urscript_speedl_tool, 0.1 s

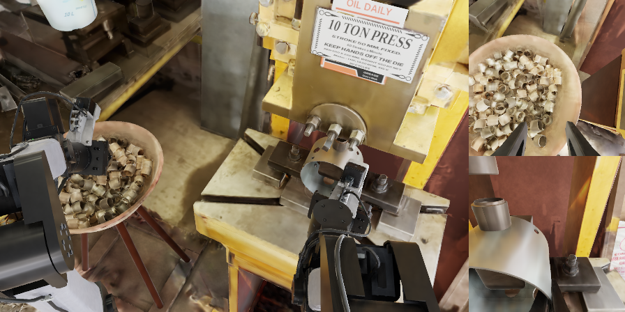R 222 616 459, 49 11 86, 87 -2 -49, 4. L -286 652 567, 14 72 68, 99 -5 -15, 42. Camera 757, 0 76 66, 100 0 0

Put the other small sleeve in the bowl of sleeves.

speedl(in_tool([-0.002, 0.003, -0.004, 0.00, 0.04, 0.03]), a=5) # right
rq_move(255) # right
speedl(in_tool([0.155, 0.232, -0.125, -0.77, 0.44, 0.69]), a=5) # left
rq_move(136) # left
